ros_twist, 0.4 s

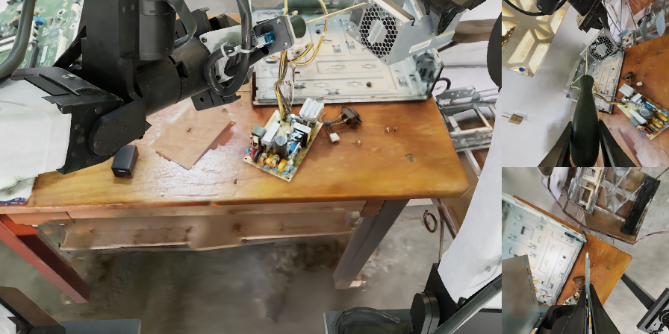R 410 -303 188, 11 -25 -96, -89 -45 2, 3. L 325 -17 224, 73 -61 -31, -59 -33 -73, 33. Camera -82 -1 542, 57 -4 -82, -4 -100 2

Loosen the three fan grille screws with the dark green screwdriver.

right_twist: {linear: {x: 0.001, y: 0.001, z: 0.000}, angular: {x: 0.02, y: -0.01, z: 0.00}}
right_gripper: {position: 0.000}
left_twist: {linear: {x: 0.003, y: 0.006, z: -0.001}, angular: {x: -0.41, y: 0.77, z: 0.01}}
left_gripper: {position: 0.000}
